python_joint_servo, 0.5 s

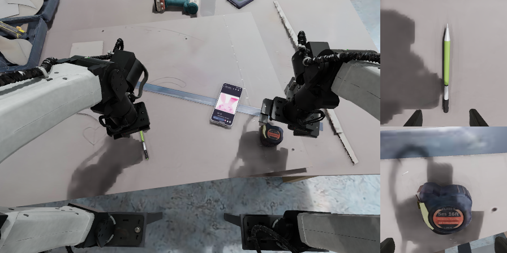R joints -2 91 60 -59 -1 15, 267 -239 82, 1 1 -100, -30 -95 -1, 94. L joints -14 91 58 -58 0 -34, 252 167 73, -1 0 -100, 34 -94 0, 45. Camera 56 0 564, 40 2 -92, 2 -100 -2
right.servo_j([-0.040, 1.584, 1.053, -1.031, -0.011, 0.262])
right.gripper.move(0.094)
left.servo_j([-0.245, 1.583, 1.013, -1.011, 0.002, -0.591])
left.gripper.move(0.045)

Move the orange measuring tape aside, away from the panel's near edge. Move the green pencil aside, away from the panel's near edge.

right.servo_j([-0.040, 1.592, 1.047, -1.033, -0.009, 0.257])
left.servo_j([-0.247, 1.586, 1.007, -1.000, 0.002, -0.595])
